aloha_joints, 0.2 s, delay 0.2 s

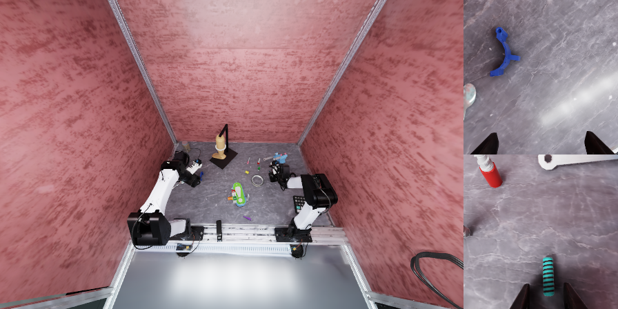R joints 4 102 38 19 -8 -6, 402 -257 14, 68 17 -71, 24 -97 0, 29. L joints 1 73 64 -66 11 31, 256 279 167, 26 -18 -95, -52 -86 2, 74. Camera -130 52 873, 64 0 -77, 1 -100 1
[0.018, 1.267, 1.115, -1.150, 0.191, 0.533, 0.79, 0.071, 1.784, 0.658, 0.333, -0.133, -0.111, 0.31]

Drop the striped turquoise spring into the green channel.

[0.018, 1.267, 1.115, -1.150, 0.191, 0.533, 0.80, 0.067, 1.786, 0.653, 0.348, -0.135, -0.113, 0.00]
